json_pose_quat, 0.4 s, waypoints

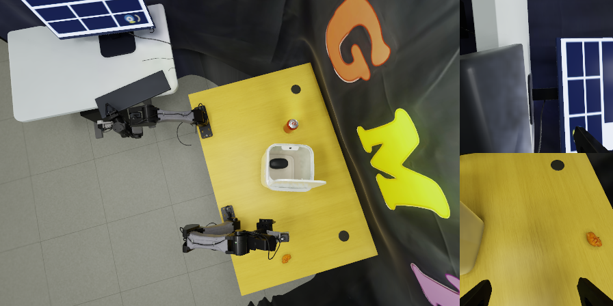R 192 -355 250, 66 -16 -73, -22 -98 2, 83. L -501 524 34, -28 96 2, 5 -1 100, 73. Camera 59 -96 1330, 3 13 -99, 96 -27 0
{"right": {"position": [0.192, -0.355, 0.250], "rotation": [0.047, 0.925, -0.098, 0.364], "gripper": 0.083}, "left": {"position": [-0.501, 0.524, 0.034], "rotation": [0.117, 0.081, -0.695, -0.705], "gripper": 0.073}}

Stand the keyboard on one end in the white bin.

{"right": {"position": [0.193, -0.352, 0.256], "rotation": [0.038, 0.920, -0.094, 0.378]}, "left": {"position": [-0.498, 0.529, 0.013], "rotation": [0.083, 0.102, -0.704, -0.698], "gripper": 0.000}}
